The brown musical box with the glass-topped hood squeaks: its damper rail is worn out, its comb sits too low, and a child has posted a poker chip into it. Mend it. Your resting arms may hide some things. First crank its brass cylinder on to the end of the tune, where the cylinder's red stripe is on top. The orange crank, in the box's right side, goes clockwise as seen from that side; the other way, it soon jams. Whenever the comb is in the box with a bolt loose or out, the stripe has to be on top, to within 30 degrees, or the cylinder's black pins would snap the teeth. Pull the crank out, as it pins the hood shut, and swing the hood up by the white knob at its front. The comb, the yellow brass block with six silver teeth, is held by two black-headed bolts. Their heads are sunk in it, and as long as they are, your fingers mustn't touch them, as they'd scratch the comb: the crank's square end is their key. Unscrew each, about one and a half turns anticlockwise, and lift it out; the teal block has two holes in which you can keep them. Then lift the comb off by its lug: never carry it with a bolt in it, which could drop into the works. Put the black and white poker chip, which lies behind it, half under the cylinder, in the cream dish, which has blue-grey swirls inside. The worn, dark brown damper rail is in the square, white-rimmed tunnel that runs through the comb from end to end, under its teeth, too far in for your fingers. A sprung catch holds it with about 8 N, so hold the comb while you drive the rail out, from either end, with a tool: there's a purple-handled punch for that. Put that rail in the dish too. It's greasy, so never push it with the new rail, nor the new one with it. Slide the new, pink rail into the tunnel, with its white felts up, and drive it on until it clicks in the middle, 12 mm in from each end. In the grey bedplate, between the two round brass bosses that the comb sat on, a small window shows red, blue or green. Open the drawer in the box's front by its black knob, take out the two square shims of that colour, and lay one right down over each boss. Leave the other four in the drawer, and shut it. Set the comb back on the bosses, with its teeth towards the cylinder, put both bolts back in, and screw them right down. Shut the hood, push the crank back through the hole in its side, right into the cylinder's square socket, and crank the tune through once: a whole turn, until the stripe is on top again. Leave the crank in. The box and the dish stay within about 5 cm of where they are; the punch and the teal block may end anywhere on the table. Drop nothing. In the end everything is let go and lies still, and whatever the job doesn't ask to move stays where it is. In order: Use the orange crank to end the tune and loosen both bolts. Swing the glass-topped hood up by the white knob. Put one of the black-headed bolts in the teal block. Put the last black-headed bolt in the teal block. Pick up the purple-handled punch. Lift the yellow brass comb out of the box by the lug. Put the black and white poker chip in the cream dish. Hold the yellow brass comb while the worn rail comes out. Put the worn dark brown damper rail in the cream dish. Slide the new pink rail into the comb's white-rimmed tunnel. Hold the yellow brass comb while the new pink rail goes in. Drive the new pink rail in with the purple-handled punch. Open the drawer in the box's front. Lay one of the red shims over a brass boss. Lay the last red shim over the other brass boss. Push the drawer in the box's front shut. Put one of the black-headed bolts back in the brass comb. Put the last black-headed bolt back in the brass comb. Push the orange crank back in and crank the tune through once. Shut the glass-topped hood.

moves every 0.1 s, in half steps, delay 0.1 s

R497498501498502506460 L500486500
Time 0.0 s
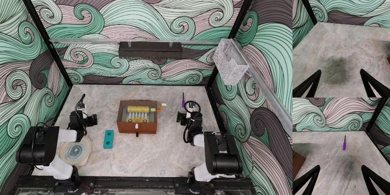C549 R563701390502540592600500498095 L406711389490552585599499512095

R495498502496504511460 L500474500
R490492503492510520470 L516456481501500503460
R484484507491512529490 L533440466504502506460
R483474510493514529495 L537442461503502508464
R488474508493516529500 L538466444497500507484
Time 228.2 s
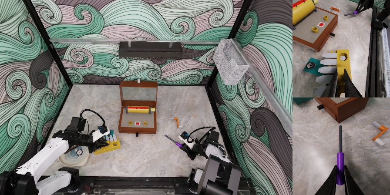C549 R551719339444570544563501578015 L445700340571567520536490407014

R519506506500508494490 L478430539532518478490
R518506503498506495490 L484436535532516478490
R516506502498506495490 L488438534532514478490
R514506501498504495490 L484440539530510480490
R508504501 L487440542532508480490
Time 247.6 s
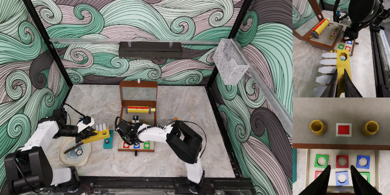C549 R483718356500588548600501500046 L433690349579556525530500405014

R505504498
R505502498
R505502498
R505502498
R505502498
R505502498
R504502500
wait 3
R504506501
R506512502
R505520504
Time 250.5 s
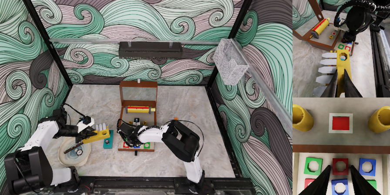C549 R485724357500588548600500500046 L433690349579556525530500405014

R499506497
R500506496
R500506496
R500506496
R500506496
R500506496
R500508494496500499500
R500508494496500499482
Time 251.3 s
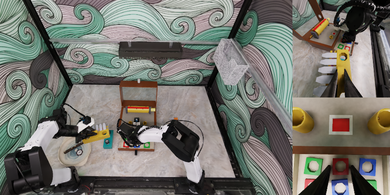C549 R484724358500587549600501499042 L433690349579556525530500405014

R501506496496500499482
R507506494495500496490
R509506493496500494493
R509506493496500494493
R509506493496500494493
R509496493496500494490
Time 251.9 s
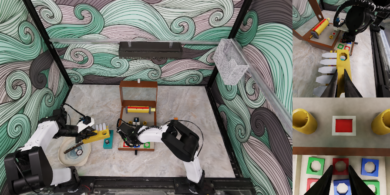C549 R484724358499587549600502500036 L433690349579556525530500405014

R509486493496500494490
R509454493
R509424495
R508392501
R503362510507502503490
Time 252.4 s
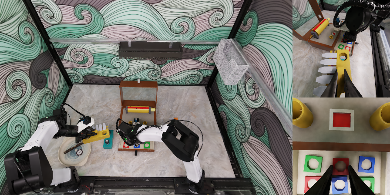C549 R485723355504590542600496501036 L433690349579556525530500405014

R516352541512502507490
R533356567513504510490
R551394583514504508490
R550426580513504505490
R535444564513498505490
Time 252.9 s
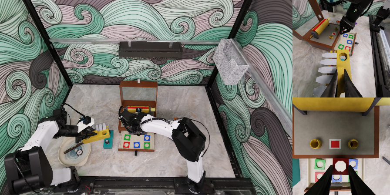C549 R491709365504591542600497497036 L433690349579556525530500405014

R520446553515496506490
R510446549516498509490
R504446545518498509490
R502452544520500510490
R503456546522504509490
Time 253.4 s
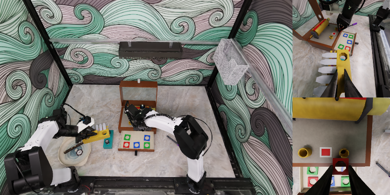C549 R495710368503592539600496501036 L433690349579556525530500405014

R505460547524506510490
R506464550524506510490
R507468552524506510490
R506466554526508510490
R504462555527508509490
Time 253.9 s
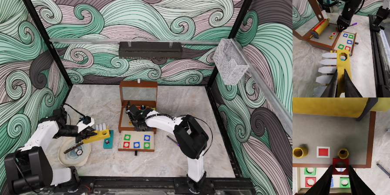C549 R496712368503593538600496502036 L433690349579556525530500405014

R504462555527508509490
R502462555527508509490
R502462555527508509490
R502460555527508509490
R502460555527508509490
R504462555527508509490
R502460555527508509490
R502460555527508509490
R502460555527508509490
R502460555527508509490
R502460555527508509490
R502460555527508509490
R502460555527508509490
R500500500500500500490
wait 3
R501494503
R502488501
R501476498
R501462496
R501444498
R501428503
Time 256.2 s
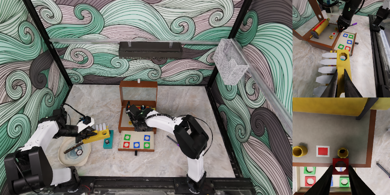C549 R496711366504594535600495503036 L433690349579556525530500405014

R498430510507502503490
R498442510509502504490
R501456509509502504490
R500458511511502504490
R497456514511502504490
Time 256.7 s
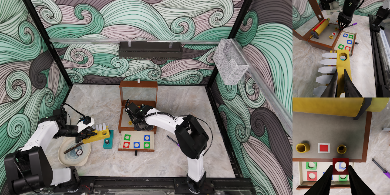C549 R496708366505594533600494503036 L433690349579556525530500405014

R497458514512502507490
R497460514510502506490
R501470509509502504490
R501484509506502500490
R502496505
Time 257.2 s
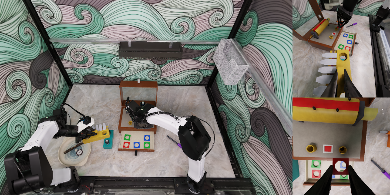C549 R495703367502593537600497502036 L433690349579556525530500405014

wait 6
R500504500
R500504500
R501504498
R500508515506502502490
R506512545517506507490
R510514562522508509490
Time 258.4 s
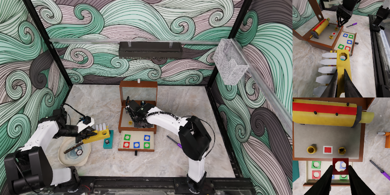C549 R495702369502592540600497501036 L433690349579556525530500405014

R510516549519508507490
R503510529511502504490
R495508513507498503490
R495508507
R499510504
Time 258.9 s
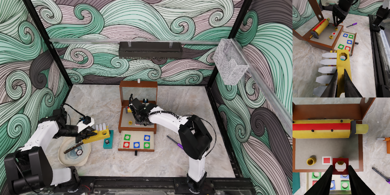C549 R497703375501589546600501497036 L433690349579556525530500405014

R499510502
R500510500
R500506500
hold
hold
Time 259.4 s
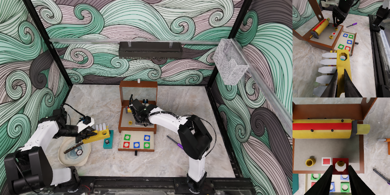C549 R497704375500588547600501498036 L433690349579556525530500405014

hold
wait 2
R501506498
R501512498
R501514498
R500514500
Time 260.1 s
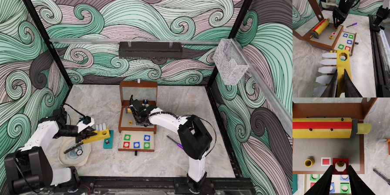C549 R497705375501588547600501498036 L433690349579556525530500405014

R499516502
R497516501
R497516501
R497512503
R497510501
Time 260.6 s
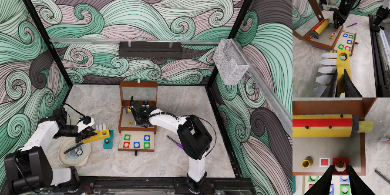C549 R497707375500588547600501498036 L433690349579556525530500405014

R498510499
R500512500
R500510500
R500510500
R501506498
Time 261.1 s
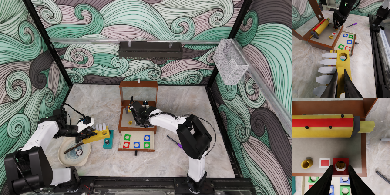C549 R497708375500588547600501498036 L433690349579556525530500405014

hold
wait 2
R500504500498500499490
R500506500
R501510498496500499490
R501510498
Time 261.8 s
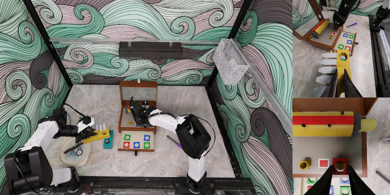C549 R497709375501589547600500498036 L433690349579556525530500405014

R501510498
R501510498496500499490
R501508498
R500506500
hold
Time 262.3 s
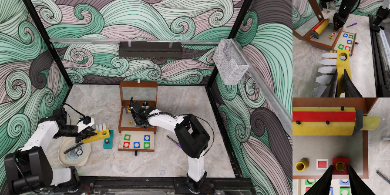C549 R497710375501589546600500498036 L433690349579556525530500405014

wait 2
R501504498
R501506498500500500490
R500508500504500501490
R498510499507500503490
R500510500507500503490
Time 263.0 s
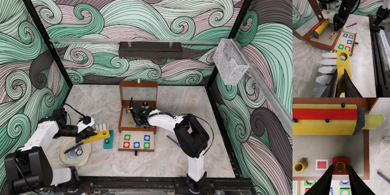C549 R497712375501589546600500498036 L433690349579556525530500405014

R500504500506500502490
R500500500504500501518
R500500500504500501518
R498500499504500501514
hold
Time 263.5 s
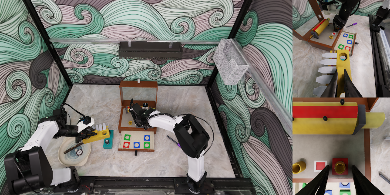C549 R497712375501588547600500498053 L433690349579556525530500405014

hold
hold
hold
hold
R503488499
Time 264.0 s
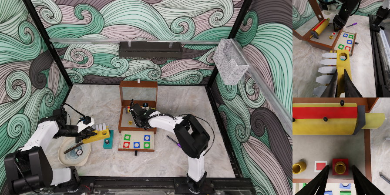C549 R497712376500588548600501498053 L433690349579556525530500405014

R503478499
R495448491500500500493
R489420485500500500493
R468430466
R450448452
R444480436
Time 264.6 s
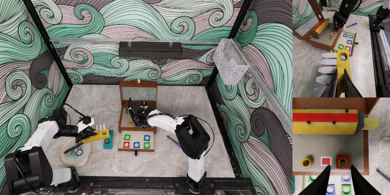C549 R493707371500588548600500500047 L433690349579556525530500405014

R462488455
R464494460502510501500
R461504458500510500500
R450512452500510500500
R457510461500506500500
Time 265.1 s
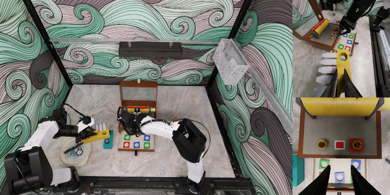C549 R483709360500588547600500500047 L433690349579556525530500405014

R457508461500508500500
R457506463502508501500
R455506462503508499500
R458508460501506498500
R475500475501508498500
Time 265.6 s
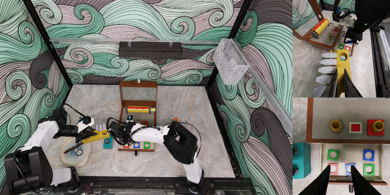C549 R473714350500589546600500500047 L433690349579556525530500405014

R484502487503508499500
R487502490503508499500
R485506490503506499500
R484506491
R482504491
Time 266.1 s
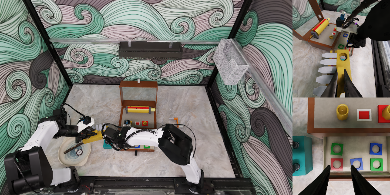C549 R472716347501589546600500498047 L433690349579556525530500405014

R483500495
R482500497
R480500496
R482498497
R485494500
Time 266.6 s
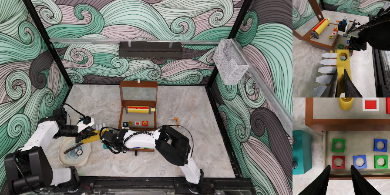C549 R470719345502589546600499497047 L433690349579556525530500405014

R488490504
R489488506
R489488506
R489488506
R491492505
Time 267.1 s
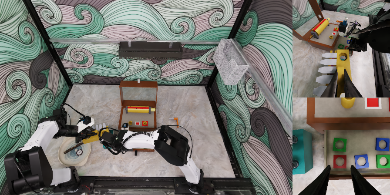C549 R468718345501588547600501497047 L433690349579556525530500405014

hold
R504502500
R505502498
R505500498
hold
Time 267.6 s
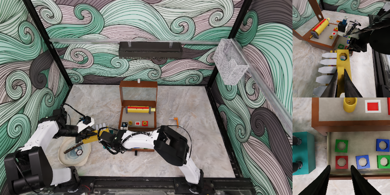C549 R468718345502588547600500496047 L433690349579556525530500405014

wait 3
R500506500
R501512503
R503520503
R503526503
R506532502
R506532502
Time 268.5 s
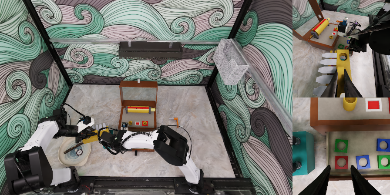C549 R469719345502588547600500496047 L433690349579556525530500405014

R503530503
R501528503
R499528502
R501524503
R503518503
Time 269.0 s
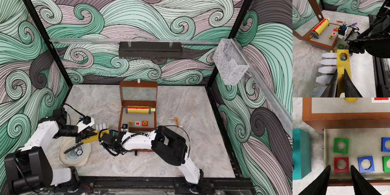C549 R468723346502588547600500496047 L433690349579556525530500405014

R504514501
R504512501
R504512500
R506512502
R504510500
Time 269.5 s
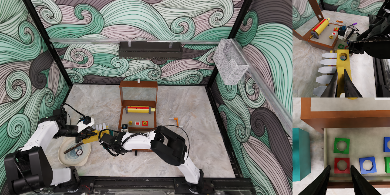C549 R468724345502588547600500496047 L433690349579556525530500405014

R502508501
hold
hold
hold
hold
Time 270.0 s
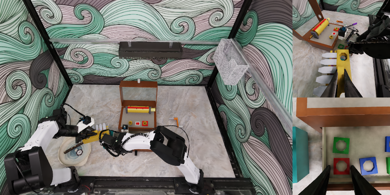C549 R468724346501588548600500496047 L433690349579556525530500405014

hold
R501502498499500497482
R501502498499500497482
R503502499499500497490
R503502499499500497493
R503502499499500497493
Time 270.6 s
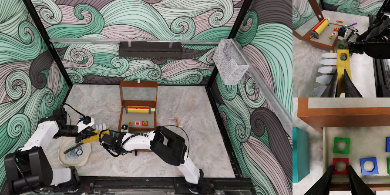C549 R468724346501588548600501496036 L433690349579556525530500405014

R503502497499500497493
R503490497
R503480499
R503448499
R498416499
R496390522
R501372541501500507490
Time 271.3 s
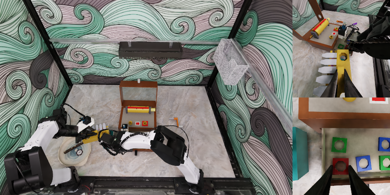C549 R469720346505588546600496497036 L433690349579556525530500405014

R510386566503500510490
R519404583503500510490
R518424585503498510490
R509440559501494507490
R501444556503494510490
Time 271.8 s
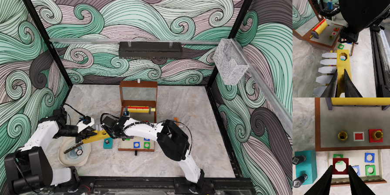C549 R472707361506588547600496494036 L433690349579556525530500405014

R497452555503492510490
R497456557503494510490
R500464558501496507490
R499472547502496505490
R496478531500496504490
